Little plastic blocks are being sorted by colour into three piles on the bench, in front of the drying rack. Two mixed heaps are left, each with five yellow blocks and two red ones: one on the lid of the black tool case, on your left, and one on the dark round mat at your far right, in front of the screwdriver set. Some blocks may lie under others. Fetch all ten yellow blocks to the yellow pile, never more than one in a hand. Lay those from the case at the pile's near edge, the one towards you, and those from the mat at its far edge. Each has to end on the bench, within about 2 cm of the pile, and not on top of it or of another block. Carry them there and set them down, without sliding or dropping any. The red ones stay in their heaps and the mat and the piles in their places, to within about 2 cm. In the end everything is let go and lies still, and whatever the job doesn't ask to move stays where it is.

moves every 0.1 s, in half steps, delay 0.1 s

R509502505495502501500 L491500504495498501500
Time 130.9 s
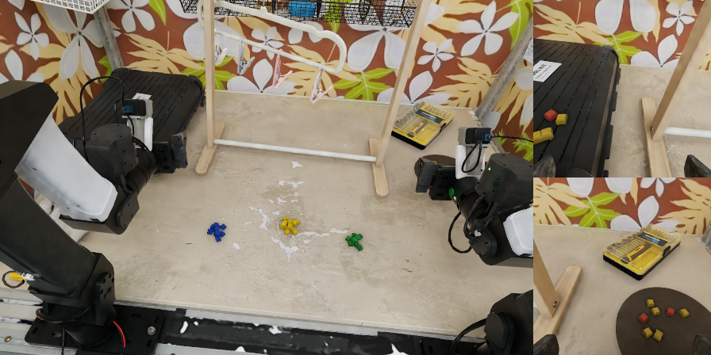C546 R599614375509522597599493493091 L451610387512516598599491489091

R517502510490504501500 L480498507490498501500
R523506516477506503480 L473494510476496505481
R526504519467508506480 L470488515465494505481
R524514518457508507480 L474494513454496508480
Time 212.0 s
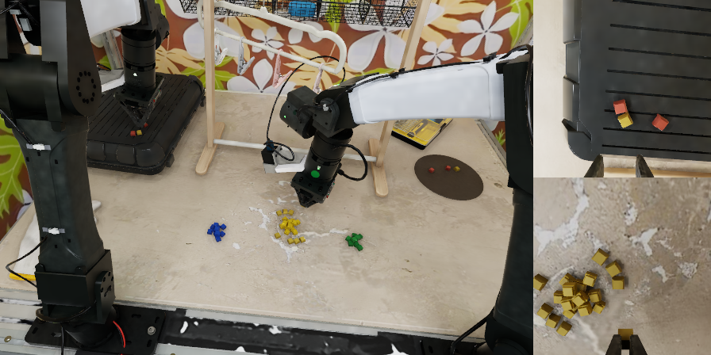C546 R526630356487599505545501589007 L436609395478597503506498600024

R484494507505494499500 L487498511501494498500
R488498505505496499500 L488502505
R489502503 L489506503
R492502502 L489504503
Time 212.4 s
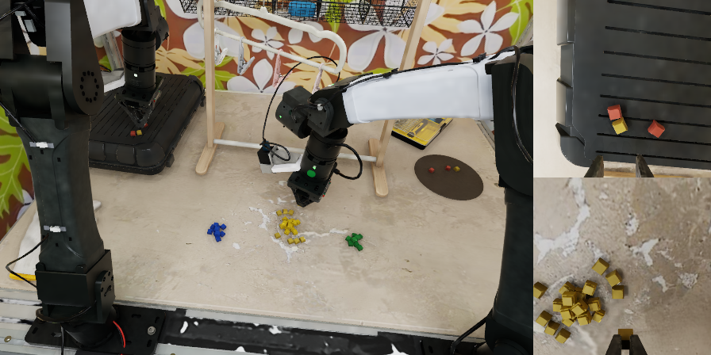C546 R524630357488599504544502590007 L436610396478597502504499600024

R493500501 L489502503
R495498501 L490502501
R495498501 L488502500
R496498500 L488502500
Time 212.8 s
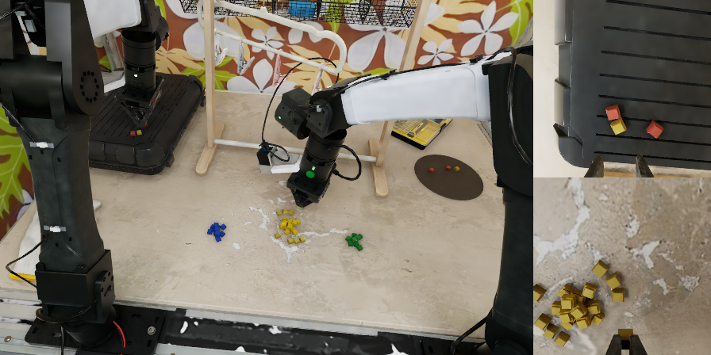C546 R524631357488599505544501590007 L436610397478597503504498600024

R496498500 L488502500
R496498500 L491500500
L496500500
hold
hold
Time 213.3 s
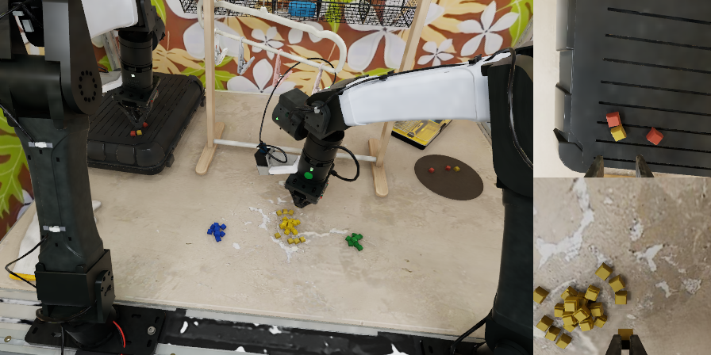C546 R523631357488599506543500590007 L435610397478598503503498600024

hold
hold
R498508499 L500510500
R498518499 L498516499
R498522499 L498518499
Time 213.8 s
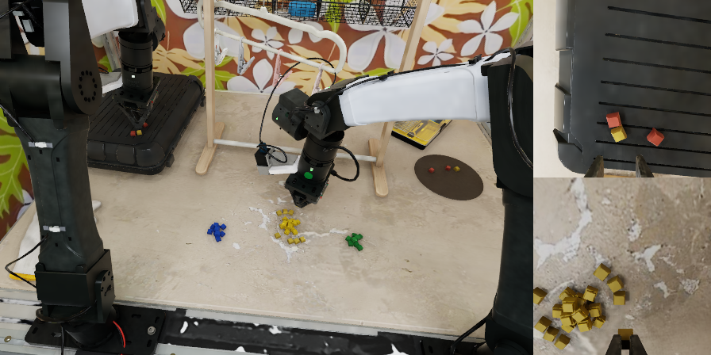C546 R523631357488599506543499590007 L435611396478598502503499600024

R498524499 L496514502
R496522500 L495510504
R497516498 L495506504
R497512498 L497502505
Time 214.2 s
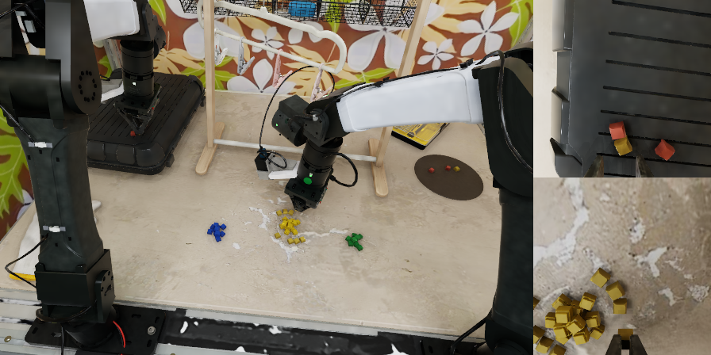C546 R523634357488599506543500590007 L434615396478598501502499600024

R497508498 L497498505
R498506499 L498496503
R498506499
R501506498 L500496500
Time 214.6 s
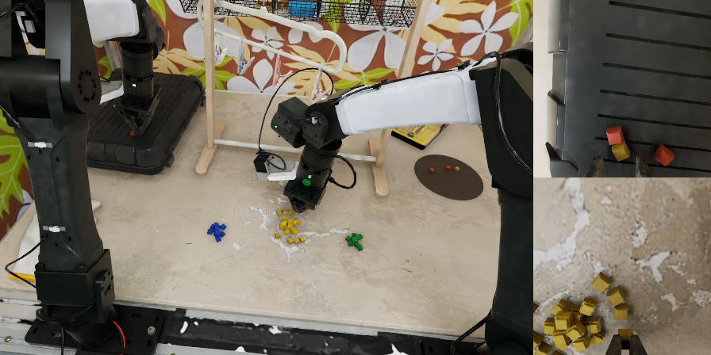C546 R523635357488599506542499591007 L434615396478598502502499600024

R501506498 L500496500
R501508498 L500498500
R501508498 L500500500
R499510497 L500502500
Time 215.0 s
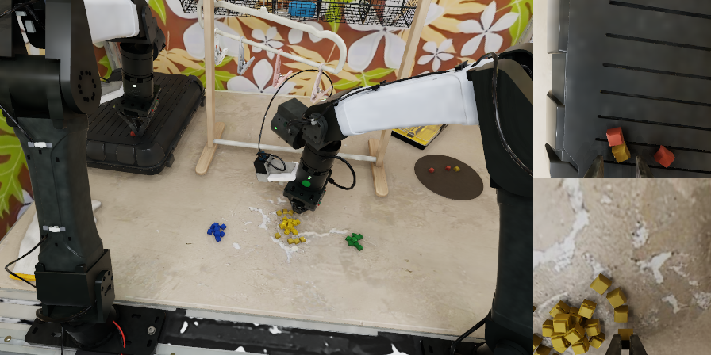C546 R523636356488599506542499591007 L434616396478598502502499600024

R500508500 L500504500
R497508501 L499502502
R499506502 L501500503
hold
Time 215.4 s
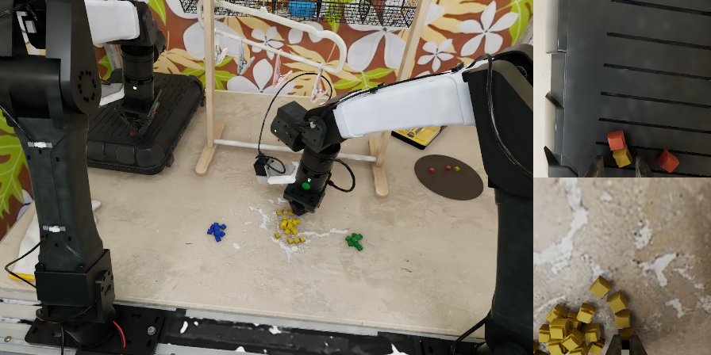C546 R523637356488599506542500591007 L434617396478598501502499600024

hold
hold
hold
R500500500497500501507 L499500502502500501482
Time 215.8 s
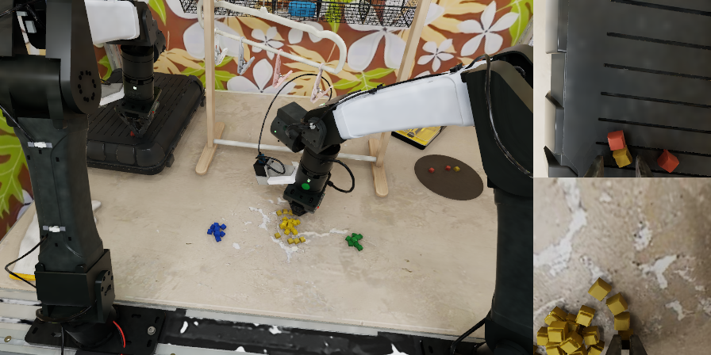C546 R523638356488599506542499591007 L434617396478598501502499600024

R500500500498500499507 L499500502502500501482
R499492502500500500505 L501492507504500500492
R497480505 L499484511
R493464508 L499468513
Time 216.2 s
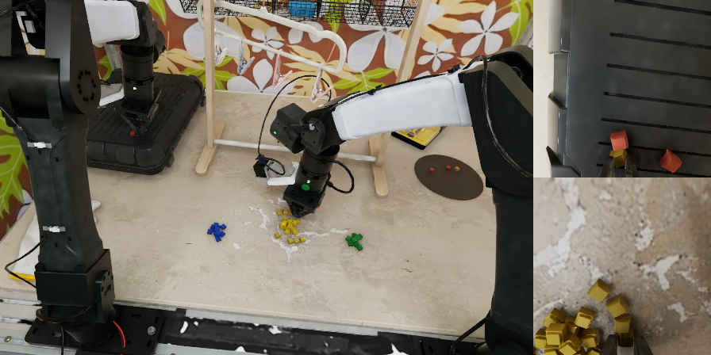C546 R523638356489599506542500591013 L434617396478598501502499600009

R491448511 L498452515
R493432508 L499434511
R499424502 L499430497
R518416492500506500500 L509438468490506501500
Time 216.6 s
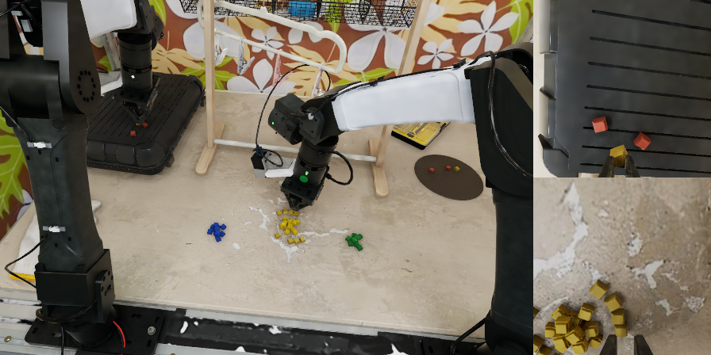C546 R522633358488599506542499591013 L434610399478597507502493600009

R531406486500512500500 L522446446487514502500
R551410479501528503510 L535464423487522502500
R567422476502542504510 L543464412492528502500
R583448471502552504506 L550466413497530501500
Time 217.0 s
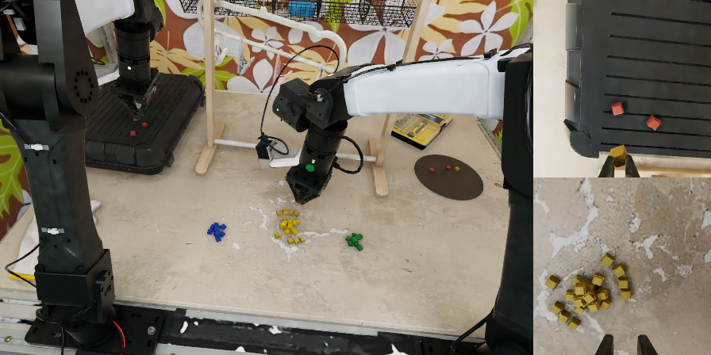C546 R524626356489599505545500589017 L435606396478598505505497600009

R597470468500556500500 L550470429502532501500
R572480479500544500500 L535480455502524501500
R567480488503544502500 L536486461502524501500
R570480489504546505500 L540492458502524501500
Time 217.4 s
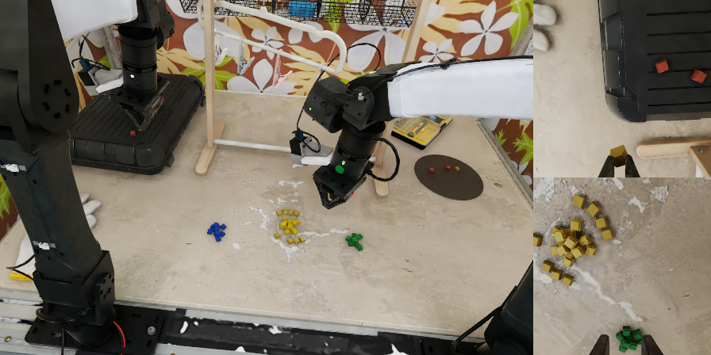C546 R537622350491599506565501576023 L442603383479598506520499598009

R562482492505540503500 L533490462502520501500
R567478495507542504500 L539486460504522500500
R569480496507544504500 L541488461505524499500
R561482493505536503500 L534492464503520499500
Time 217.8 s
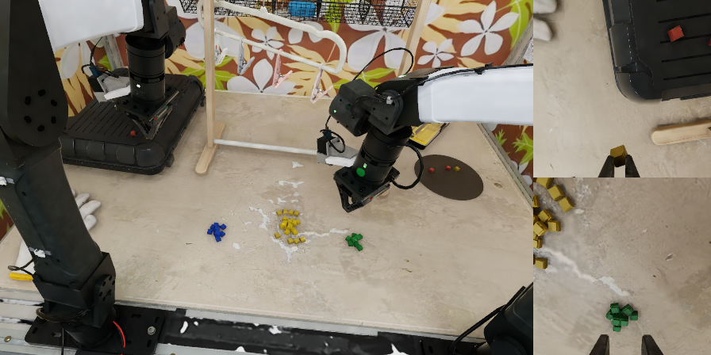C546 R548621347493599508580501560023 L448604376480598508531499595009

R567480499508540502500 L540496463503522499500
R573482500508544502500 L542498462503522499500
R563486499506536501500 L536498465502520501500
R570486506506540501500 L540498465503522499500
